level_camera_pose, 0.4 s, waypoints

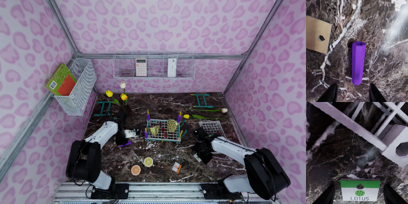R 283 873 268, -1 100 1, 59 1 -80, 67. L -204 827 353, -2 100 4, 26 5 -96, 43. Camera 886, -1 77 63, 100 1 0
R571718317499600501559501420067 L449707338498600504526505404043

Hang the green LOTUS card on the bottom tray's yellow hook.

R571718317499600501559501420068 L449708337499600500526500403044
